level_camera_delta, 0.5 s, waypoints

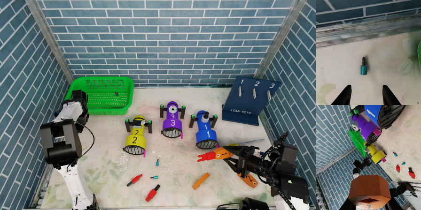R 254 659 296, -70 40 59, -3 80 -59, 40. L -422 830 516, -41 91 10, 16 -3 99, 45. Camera 886, 0 78 63, 100 0 0

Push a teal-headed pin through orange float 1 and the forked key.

R499499499500499500460 L499501496498499501501
